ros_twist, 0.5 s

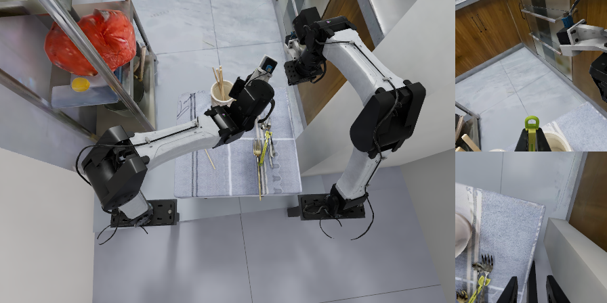R 401 -199 135, 14 3 -99, 26 -97 0, 28. L 362 -54 226, 91 -25 -32, -35 -89 -30, 8. Camera -43 43 804, 30 -2 -96, -4 -100 1

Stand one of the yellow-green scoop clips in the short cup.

right_twist: {linear: {x: 0.000, y: 0.000, z: 0.000}, angular: {x: 0.00, y: 0.00, z: 0.00}}
right_gripper: {position: 0.029}
left_twist: {linear: {x: 0.025, y: -0.023, z: -0.022}, angular: {x: -0.02, y: -0.02, z: 0.00}}
left_gripper: {position: 0.000}
